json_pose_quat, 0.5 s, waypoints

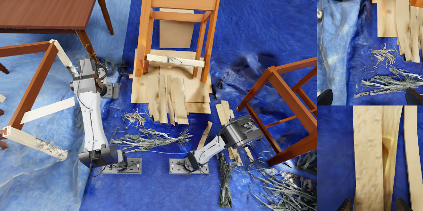R 198 -465 32, 49 -6 -87, 11 -98 14, 58. L 276 228 398, 47 1 -88, 1 -100 0, 92. Camera -180 -21 1079, 49 1 -87, 1 -100 0
{"right": {"position": [0.198, -0.465, 0.032], "rotation": [0.052, 0.964, 0.073, 0.251], "gripper": 0.058}, "left": {"position": [0.276, 0.228, 0.398], "rotation": [0.004, -0.970, -0.006, -0.241], "gripper": 0.092}}

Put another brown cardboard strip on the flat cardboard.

{"right": {"position": [0.203, -0.462, 0.015], "rotation": [0.042, 0.957, 0.086, 0.275], "gripper": 0.057}, "left": {"rotation": [0.003, -0.970, -0.006, -0.242]}}
